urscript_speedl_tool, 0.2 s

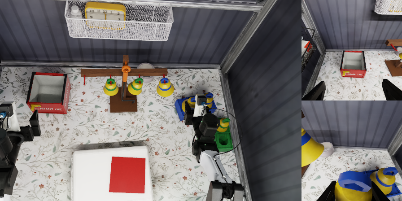R 303 1022 479, -10 32 94, 99 -2 11, 53. L -327 868 337, -5 35 93, 100 0 5, 92. Camera 1205, 11 90 43, 99 -12 0

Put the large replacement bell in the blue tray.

speedl(in_tool([-0.004, 0.028, 0.048, 0.01, -0.03, 0.00]), a=5) # right
rq_move(224) # right
speedl(in_tool([0.000, 0.000, 0.000, 0.00, 0.00, 0.00]), a=5) # left
rq_move(0) # left
